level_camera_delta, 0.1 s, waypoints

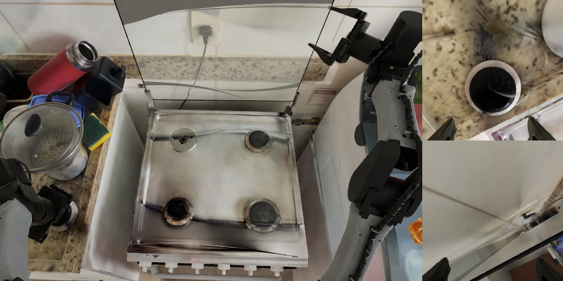R 271 492 585, -72 6 69, -35 83 -44, 89. L -393 705 179, -18 97 17, 45 -7 89, 76. Camera 779, -1 88 48, 100 1 0

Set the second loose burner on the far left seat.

R500499500500500500499 L500498500501500501499
